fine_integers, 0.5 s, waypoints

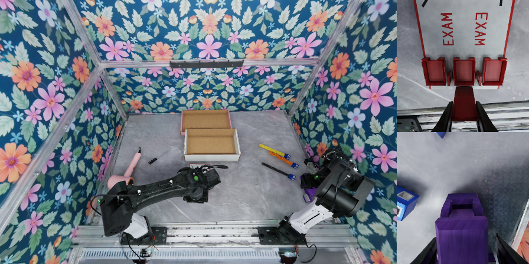R 220 -507 21, 2 0 -100, 5 -100 0, 69. L 140 72 89, 9 -2 -100, -8 -100 1, 27. Camera -107 50 910, 61 1 -79, 0 -100 -2
21988,-50704,2102,31401,806,246,6896,13991,7209,8931,31184,-1234,1435,2709

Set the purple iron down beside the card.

21726,-50560,2066,31431,856,14,6961,14479,6828,6929,31150,-1368,1805,0
